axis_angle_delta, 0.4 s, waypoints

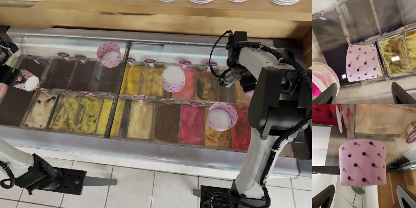R 460 -407 79, 14 -66 -74, 99 17 3, 94. L 360 565 133, 29 6 -95, -30 -94 -15, 83. Camera 28 -88 730, 40 9 -91, 11 -99 -5

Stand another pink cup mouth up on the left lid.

right position: -0.1 -0.3 -1.3; rotation: 0.28 0.95 -0.15 1.4
left position: 0.0 0.0 -0.1; rotation: -0.11 0.07 0.99 0.4; gripper: 8.3
